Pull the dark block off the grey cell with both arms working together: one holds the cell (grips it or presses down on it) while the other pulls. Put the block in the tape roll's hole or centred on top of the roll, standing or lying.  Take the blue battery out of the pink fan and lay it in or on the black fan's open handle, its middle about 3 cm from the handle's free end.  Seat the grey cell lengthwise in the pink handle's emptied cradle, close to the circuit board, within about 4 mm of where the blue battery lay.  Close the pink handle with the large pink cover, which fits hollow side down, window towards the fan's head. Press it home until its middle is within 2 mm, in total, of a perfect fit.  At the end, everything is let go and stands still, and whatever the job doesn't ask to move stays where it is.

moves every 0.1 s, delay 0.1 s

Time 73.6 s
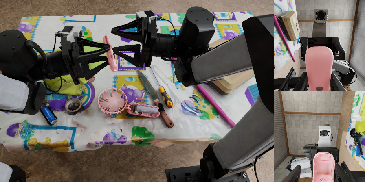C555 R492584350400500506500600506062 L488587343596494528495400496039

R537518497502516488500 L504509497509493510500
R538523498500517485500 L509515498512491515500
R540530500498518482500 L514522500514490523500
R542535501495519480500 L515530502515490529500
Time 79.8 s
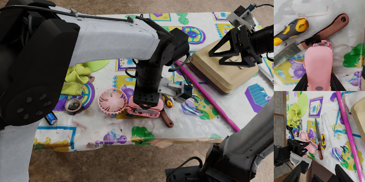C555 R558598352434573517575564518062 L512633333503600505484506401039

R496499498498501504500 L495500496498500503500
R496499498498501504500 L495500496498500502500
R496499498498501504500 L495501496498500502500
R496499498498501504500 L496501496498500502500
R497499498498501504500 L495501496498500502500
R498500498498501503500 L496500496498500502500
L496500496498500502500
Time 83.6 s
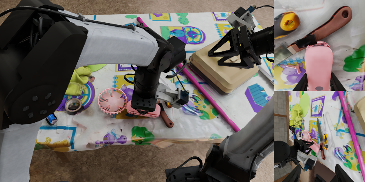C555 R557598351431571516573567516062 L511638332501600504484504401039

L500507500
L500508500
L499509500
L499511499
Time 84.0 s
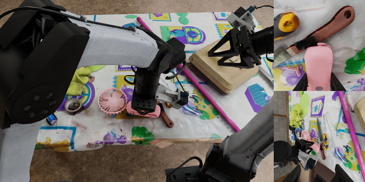C555 R557598351431571516573567516062 L511639332501600504484504401039

L499510499
L499509500
L498509499
L498509499
L498509499
L498509499
L498509499
L499508499
L499508499
L499508498
L498508499
L498508499
L498508499
L499508498
L499508498
L499508499
L498508499
L498506499499500501520
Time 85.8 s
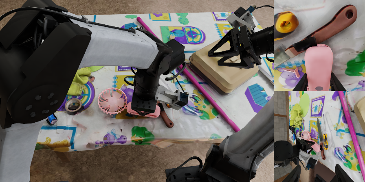C555 R557598351431571516573567516062 L511640332502600504484504401039

L498504499499500501520
L499501499499500501513
L501492500
L502487501
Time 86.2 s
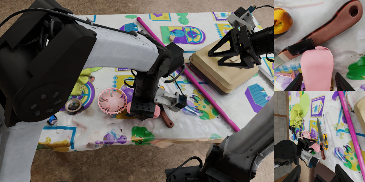C555 R557598351431571516573567516062 L511643332500600503484503401058

L501484501
L501474502
L503465502502500498500
L502453502503500497500
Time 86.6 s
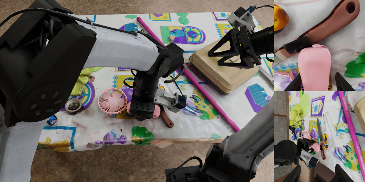C555 R557598351431571516573567516062 L510641331499600502484502401058

L500444500503500497500
L498440498503500497500
L496440497503500497500
L494452496502500498500
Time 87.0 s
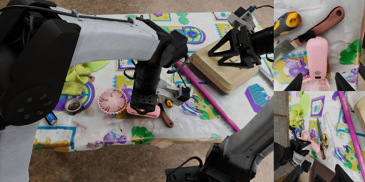C555 R557598351431571516573567516062 L510630331501600503484503401058

L494462495
L496471497
L498476499
L500477501503500497500
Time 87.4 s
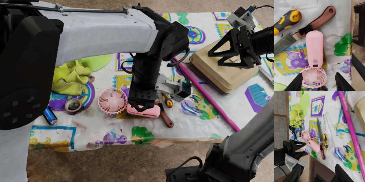C555 R557598351431571516573567516062 L508626330499600502484501401058

L502477502503500496500
L502477502503500496500
L502477502503500496500
L503477502503500496500
L503477502504500496500
L503477502504500496500
L503477503504500496500
L502477503504500496500
L502477503503500496500
L503477503503500496500
L503477503503500496500
L503477502504500496500
L503478502504500496500
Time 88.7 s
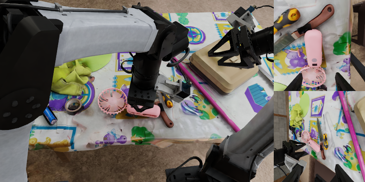C555 R557598351431571516573567516062 L508626329498600501484501401058

L503478502503500496500
L502478503503500496500
L502478503503500496500
L503478502503500496500
L503478502503500496500
L503478502503500496500
L503478502503500496500
L503478502503500496500
L500500500500500500500
L500500500
L499503499
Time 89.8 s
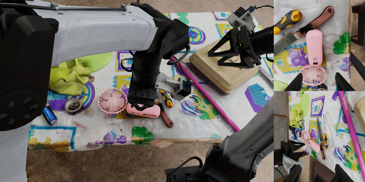C555 R557598351431571516573567516062 L508624330499600502484502401058

L499504499
L499504499
L499504499
L499504500
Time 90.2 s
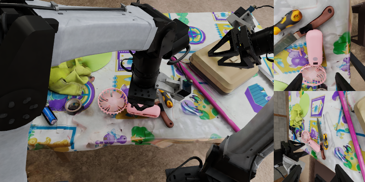C555 R557598351431571516573567516062 L508624330499600502484502401058

L499504499
L499504500
L499503499
L499503499
